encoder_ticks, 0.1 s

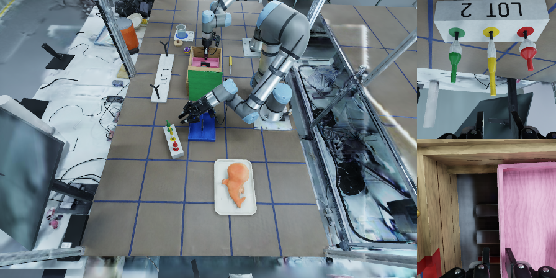R joints 107 -77 114 -129 -93 -161, 454 -112 89, 0 -4 -100, 3 100 -4, 17. L joints -51 -102 -135 27 75 -171, 576 578 224, 81 32 -49, -37 93 0, 33. Camera 455 1131 1014, -2 -48 -87, -100 -1 3
3261,1168,3350,585,992,211,17,1469,884,514,2356,2902,108,33

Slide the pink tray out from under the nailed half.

3257,1166,3354,587,978,207,17,1469,884,514,2356,2902,108,32
